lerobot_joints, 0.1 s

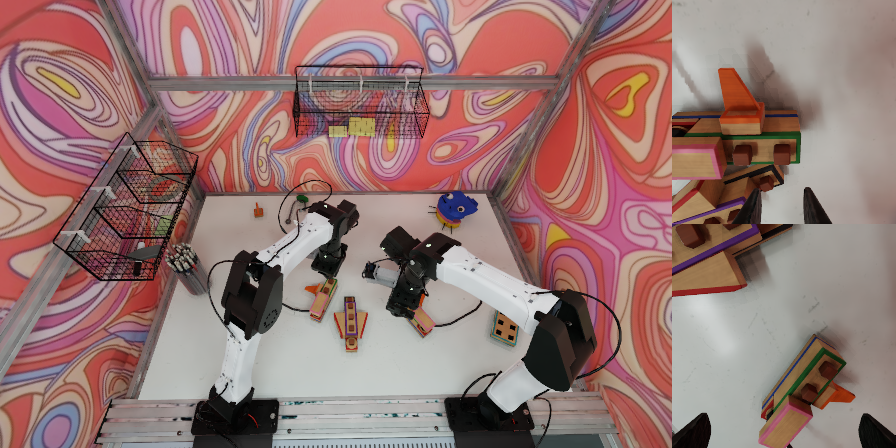R joints 38 93 77 -67 0 -28, 246 -107 132, 8 8 -99, 92 -40 5, 91. L joints -34 121 107 -76 0 -99, 341 77 103, 0 0 -100, 91 -41 0, 27. Camera -116 69 891, 63 -1 -78, -1 -100 0
{"right_j1.pos": 38.5, "right_j2.pos": 93.4, "right_j3.pos": 77.0, "right_j4.pos": -67.1, "right_j5.pos": 0.1, "right_j6.pos": -27.8, "right_grip.pos": 99, "left_j1.pos": -33.9, "left_j2.pos": 121.0, "left_j3.pos": 106.7, "left_j4.pos": -75.6, "left_j5.pos": -0.4, "left_j6.pos": -99.4, "left_grip.pos": 29}

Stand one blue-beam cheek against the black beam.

{"right_j1.pos": 38.5, "right_j2.pos": 93.4, "right_j3.pos": 77.0, "right_j4.pos": -67.1, "right_j5.pos": 0.1, "right_j6.pos": -27.8, "right_grip.pos": 99, "left_j1.pos": -34.1, "left_j2.pos": 121.1, "left_j3.pos": 103.7, "left_j4.pos": -72.7, "left_j5.pos": -0.4, "left_j6.pos": -99.4, "left_grip.pos": 29}
